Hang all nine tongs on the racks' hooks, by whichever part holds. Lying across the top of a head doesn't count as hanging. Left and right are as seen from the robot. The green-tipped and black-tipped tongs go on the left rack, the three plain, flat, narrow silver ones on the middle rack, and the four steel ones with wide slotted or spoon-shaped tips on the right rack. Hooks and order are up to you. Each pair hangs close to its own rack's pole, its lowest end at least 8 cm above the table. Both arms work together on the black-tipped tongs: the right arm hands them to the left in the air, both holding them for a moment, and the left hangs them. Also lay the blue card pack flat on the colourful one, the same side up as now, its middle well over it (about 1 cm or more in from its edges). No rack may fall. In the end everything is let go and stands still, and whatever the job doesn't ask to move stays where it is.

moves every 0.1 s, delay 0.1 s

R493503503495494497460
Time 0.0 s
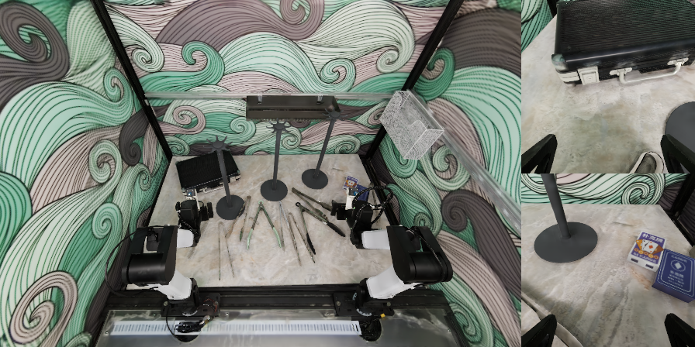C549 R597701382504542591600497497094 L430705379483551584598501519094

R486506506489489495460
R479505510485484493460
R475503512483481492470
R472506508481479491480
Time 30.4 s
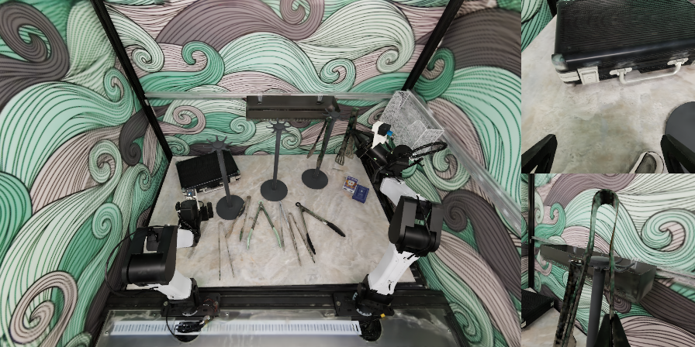C549 R590626417437475573577487562002 L430705379483551584598501519094

hold
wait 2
R497499500501499499499
R494499500
R492499503
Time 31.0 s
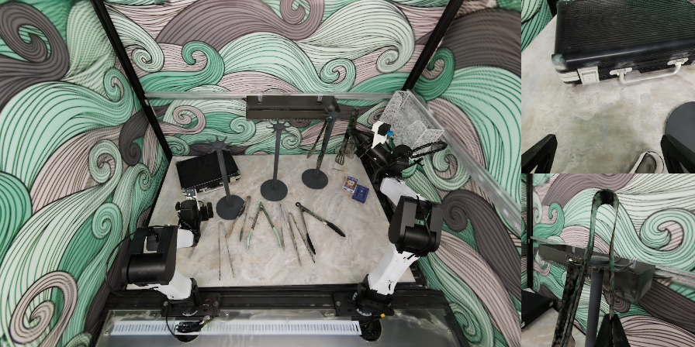C549 R591626417437475573577487562002 L430705379483551584598501519094

R490500507
R489500514
R488501519
R488505520
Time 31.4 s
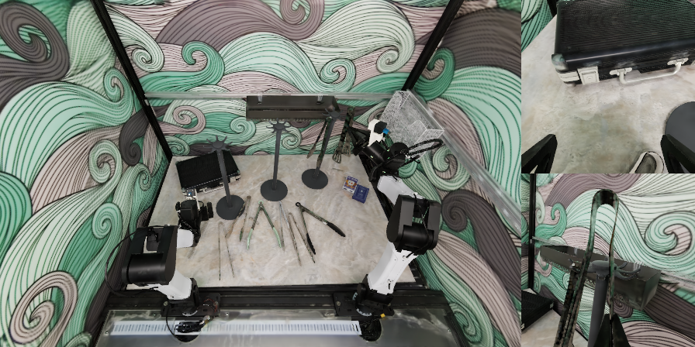C549 R587625420436474572576485563002 L430705379483551584598501519094

R489507518
R494515512
R499522507
R502527502
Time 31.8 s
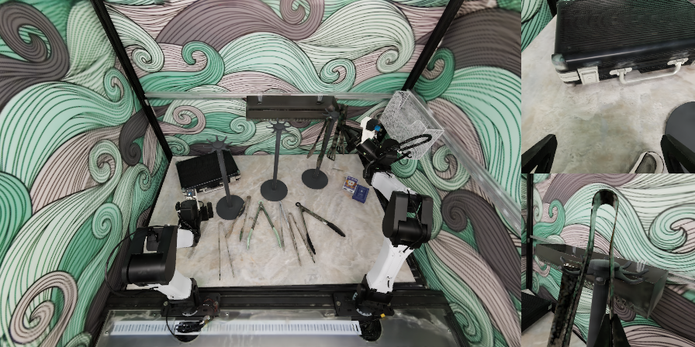C549 R583627425436475572576486563002 L430705379483551584598501519094

R503530498
R503532496
R504531495
R504525495
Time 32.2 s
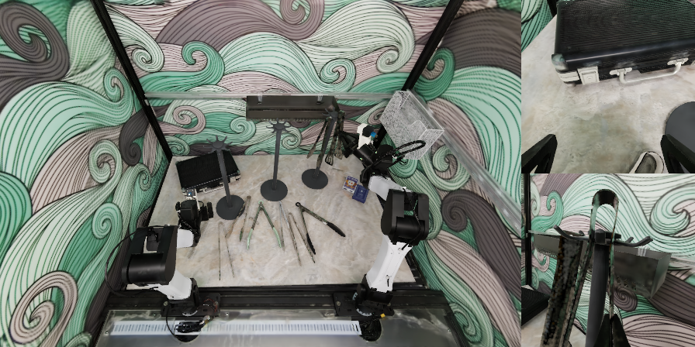C549 R583636425436476573577487563002 L430705379483551584598501519094

R503521496
R501515495501503499499
R499512494500507499499
R498509493500514500499
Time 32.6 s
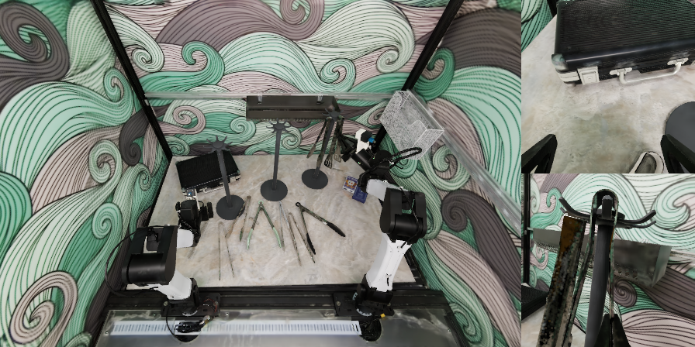C549 R584640425438474574578485561002 L430705379483551584598501519094

R495507491498519500499
R494501490499523500499
R494501490499525500499
R495501492499526499499
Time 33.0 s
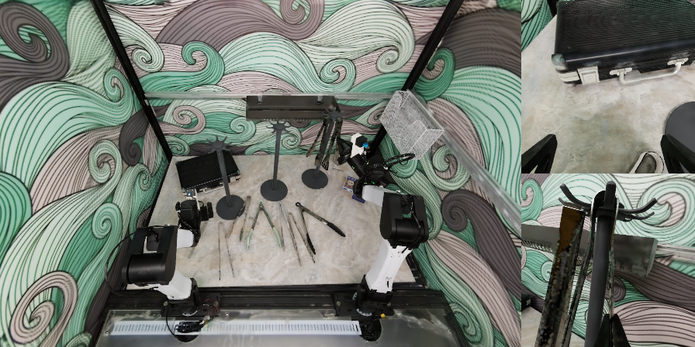C549 R582642423453474584588487545002 L430705379483551584598501519094

R496501492499526499499
R496501492499526499499
R497502492499527499499
R498502492499527499499
